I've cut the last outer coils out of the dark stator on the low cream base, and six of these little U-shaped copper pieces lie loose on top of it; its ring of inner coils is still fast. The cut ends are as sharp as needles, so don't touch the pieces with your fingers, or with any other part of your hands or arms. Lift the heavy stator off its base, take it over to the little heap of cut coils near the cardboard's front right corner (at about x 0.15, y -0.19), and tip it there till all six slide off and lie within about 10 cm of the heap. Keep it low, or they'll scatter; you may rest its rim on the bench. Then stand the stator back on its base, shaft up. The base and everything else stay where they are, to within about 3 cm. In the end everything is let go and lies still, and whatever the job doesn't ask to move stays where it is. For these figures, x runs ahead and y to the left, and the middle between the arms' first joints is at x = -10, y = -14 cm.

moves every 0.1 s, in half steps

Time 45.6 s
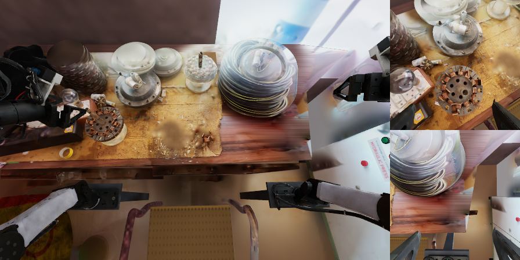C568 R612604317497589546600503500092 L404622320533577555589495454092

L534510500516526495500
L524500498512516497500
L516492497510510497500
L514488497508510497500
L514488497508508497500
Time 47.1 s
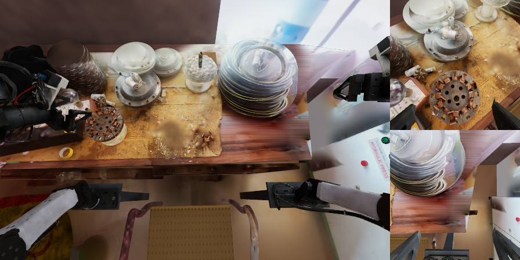C568 R612604317497589546600503500092 L408623319540573556584496446092

L504510506500500500460
L507522512500500500460
L515556515498500500467
L517582517494498500486
L511592509490494499493
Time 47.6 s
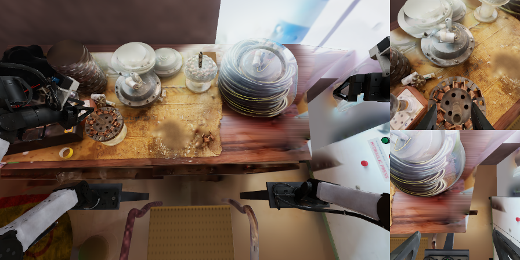C568 R612604317497589546600503500092 L411630324542570558582499442039

L504588504490492499500
L496568500490490499500
L494548498490492499500
L494528498492492499462
L494518500494494502462
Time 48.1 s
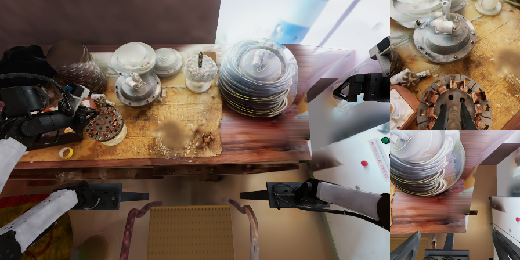C568 R612604317497589546600503500092 L412639324542571557582498443014

L494516498492494501487
L492516499492494501487
L492516499494492502487
L492500499494494502490
L494486500494494502490
L494470500494494502490
L492452501496494502490
L494452506
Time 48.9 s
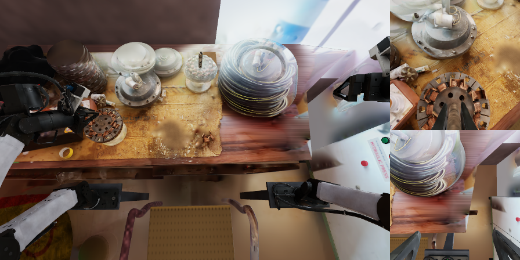C568 R612604317497589546600503500092 L411639322539575553583496445014

L497454510506496498490
L499454514510496497490
L499454514510498497490
L499454514510498497490
L499454514510498497490
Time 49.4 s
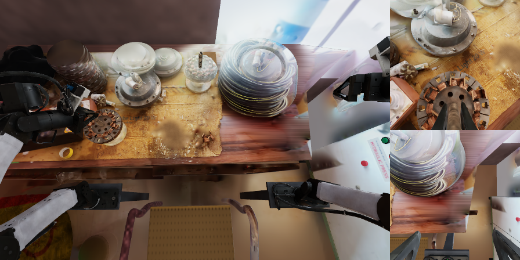C568 R612604317497589546600503500092 L411639322539577552584495445014

L501454514512498497490
L503456516514498497490
L505456516514500497490
L505458516516502497490
L507458514516506497490
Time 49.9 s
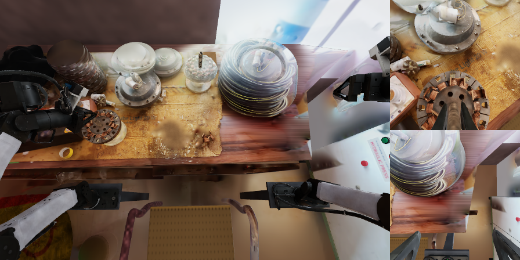C568 R612604317497589546600503500092 L409639321536578551586494449014

L509462513516508495490
L511468511514508495490
L512478507510508497490
L508486501506506498490
L504492498506504500490
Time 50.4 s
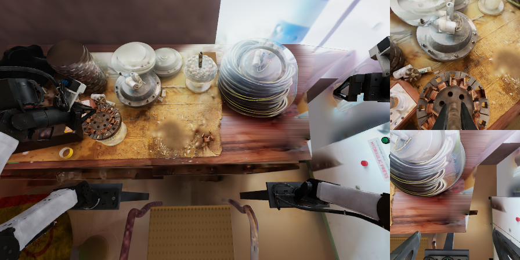C568 R612604317497589546600503500092 L411635324539574554584495447014

L502494498
L500496498
hold
hold
hold
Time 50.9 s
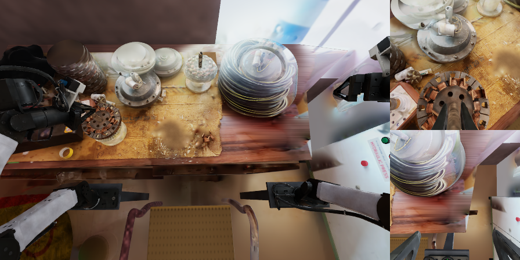C568 R612604317497589546600503500092 L411634324539573556584496445014

hold
L500504498
L500504498
L508504497
L514506495
L541504489496500500490
L569508480492502501490
L604510467490502499490
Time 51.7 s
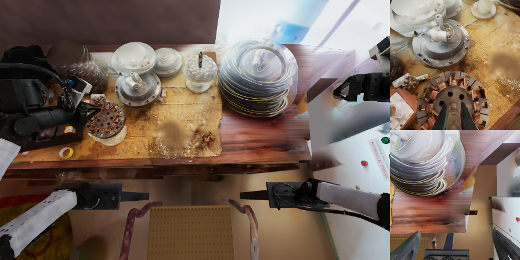C568 R612604317497589546600503500092 L419631322541572555581500441014

L623512462488500497490
L629514460488496499490
L623518464488488503490
L614520469490482507490
L609516485493476510490
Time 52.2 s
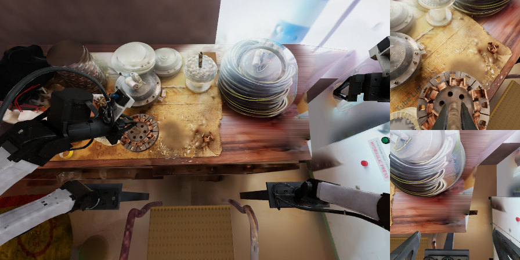C568 R612604317497589546600503500092 L453631308553574542568493427014

L608506499499472512490
L614488509507472510490
L619472514514472505490
L625468516518474503490
L627472512518474503490
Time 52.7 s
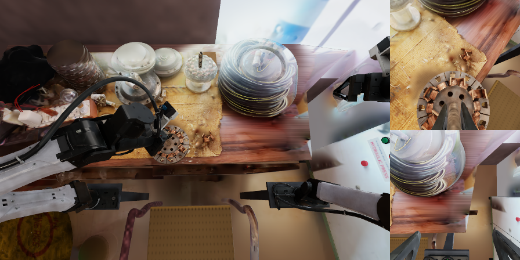C568 R612604317497589546600503500092 L482632299553578535564491424014

L628480510518476505490
L628488508520476505490
L628488508520476503490
L626498508522478503490
L626506508522478503490
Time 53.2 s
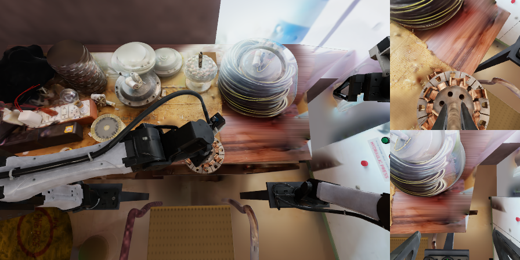C568 R612604317497589546600503500092 L514634291554578531560490421014

L620524510524478504490
L612538511524478504490
L583546519522478499490
L562546530518476495490
L523526548511474491490
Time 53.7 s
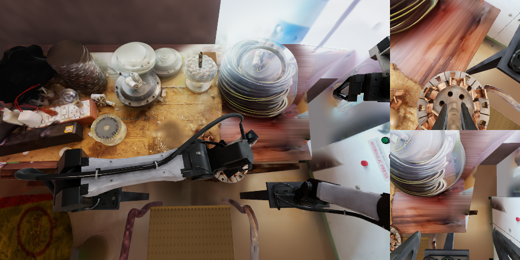C568 R612604317497589546600503500092 L536649284555579527557488419014

L498506558503474484490
L482488561499474480490
L464488566493472482490
L448492561495472490490
L444490555497474492490
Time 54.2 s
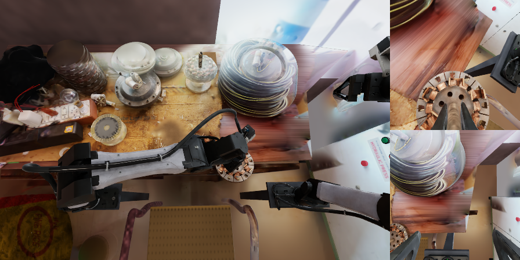C568 R612604317497589546600503500092 L540652287565573519554472421014

L444494555498472494490
L446500555496472496490
L446500557496472498490
L446502559494472498490
L446502559494472498490
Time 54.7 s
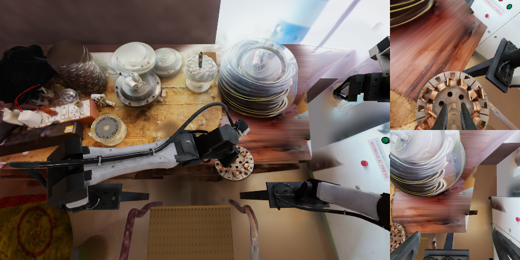C568 R612604317497589546600503500092 L538650289570570514552462424014

L446502557494472500490
L446502557494472500490
L446504557494472500490
L446504557492472499490
L446504557492472499490
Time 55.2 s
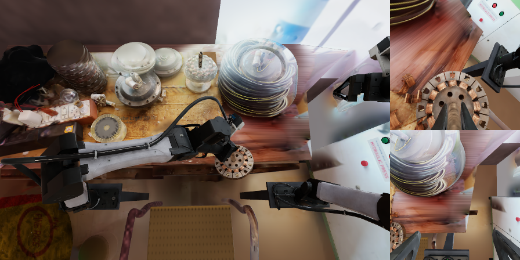C568 R612604317497589546600503500092 L536649292575566508550453427014

L448504555494472502490
L451504551496472504490
L453506547500472506490
L453506545502472506490
L455506543503474508490
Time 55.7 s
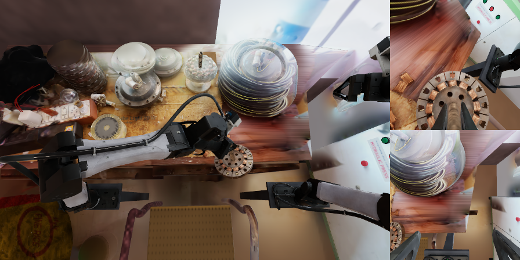C568 R612604317497589546600503500092 L536649293577564506549448430014

L455506543503474508490
L455506543503474508490
L459506543505474508490
L461506544505476508490
L463506544507476508490
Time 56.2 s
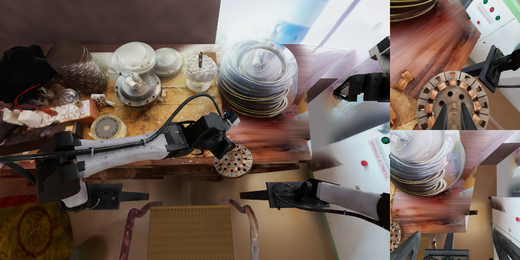C568 R612604317497589546600503500092 L535649293577564505549446431014

L463506544507476508490
L467496542507476508490
L471484542507476508490
L484454535513476513490
L496424530519476515490
L513402521535478518490
L531386514547482517490
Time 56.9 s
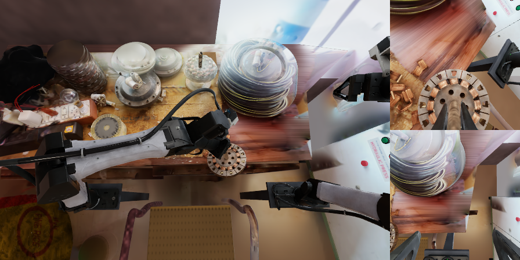C568 R612604317497589546600503500092 L529646294563577512562460433014

L536388502557488512490
L531408488559492512490
L472452494553490517490
L415494515548484527490
L355506545541478525490
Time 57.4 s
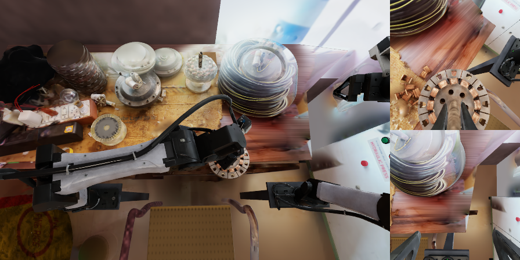C568 R612604317497589546600503500092 L531636288559577525561478424014

L313484570539472519490
L304446590538470504490
L313422598539470492490
L322422593537472490490
L323448579530476498490
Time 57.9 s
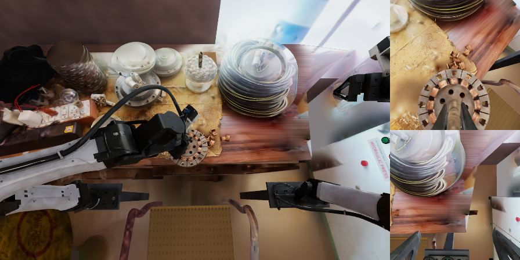C568 R612604317497589546600503500092 L491634299552577537570487430014

L321480567524480508490
L324504559517482513490
L324514555513484515490
L328510555513486515490
L334504553513490513490
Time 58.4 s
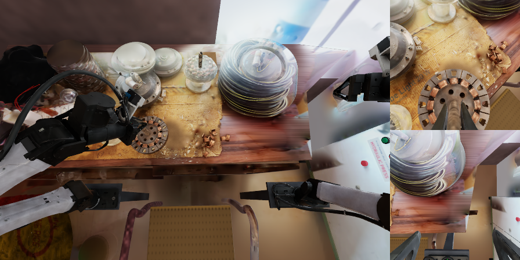C568 R612604317497589546600503500092 L457632309547576546578488439014

L340502550511494511490
L345506546509498513490
L349514540505502512490
L365522535503508512490
L382520530501512508490
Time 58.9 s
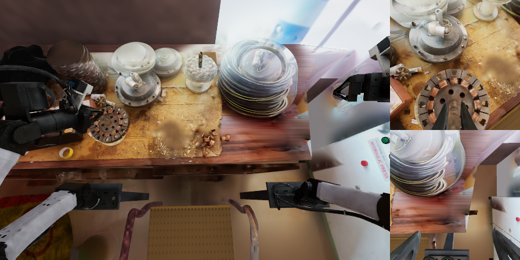C568 R612604317497589546600503500092 L417631319536574556588493453014

L422520527500518506490
L452518527498520502490
L484508523500522498490
L507500520502520494490
L515502517502518494490
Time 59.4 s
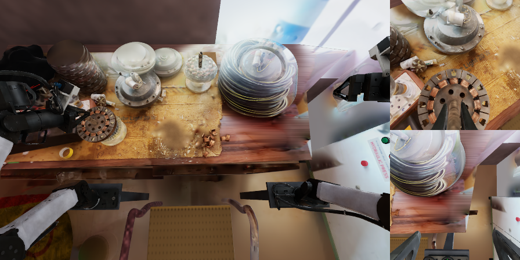C568 R612604317497589546600503500092 L406635321535576555587496450014

L515508517500514494490
L511524517498510494490
L509540513496508496490
L510554507492506495490
L512564497486506493490
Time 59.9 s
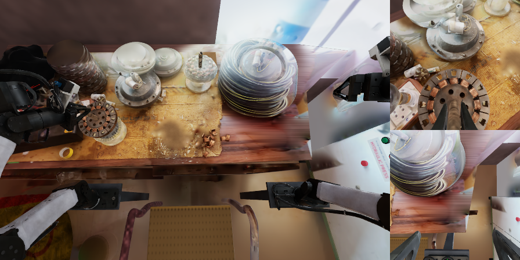C568 R612604317497589546600503500092 L406635324536572559585500448014

L527556490484506493490
L537542488486506493490
L533532492488506495490
L529530490488506495490
L521530491488504495490
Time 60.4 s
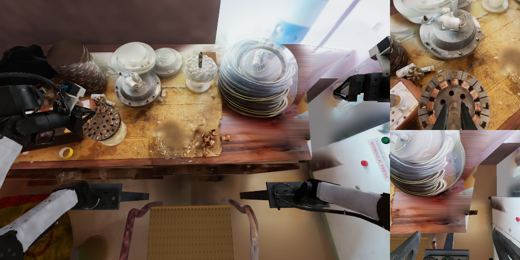C568 R612604317497589546600503500092 L409638323538573557585498447014

L516530493488504495490
L514530493488504495490
L514530493488504497490
L514530493488504497490
L510528493488502495490
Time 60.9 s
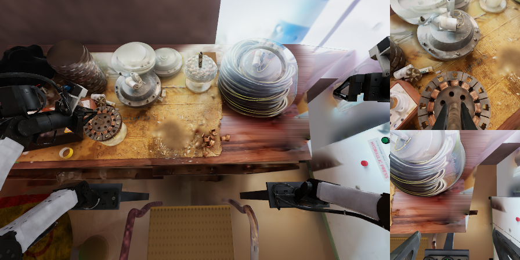C568 R612604317497589546600503500092 L410638323539573557584498446014

L504526494488500497490
L502524494488498497490
L500522494490498497490
L496520494490498499490
L496520494492498499514
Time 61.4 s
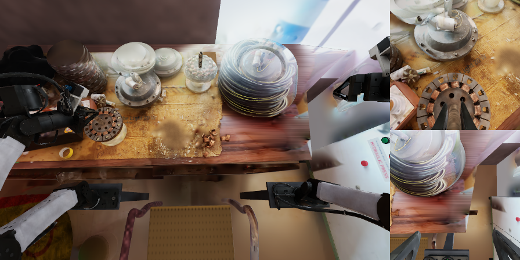C568 R612604317497589546600503500092 L411639323540573556583496445014

L496518494492498499511
L496520494492498499508
L486524495492494507500
L484524495491494509500
L484522495491494509500
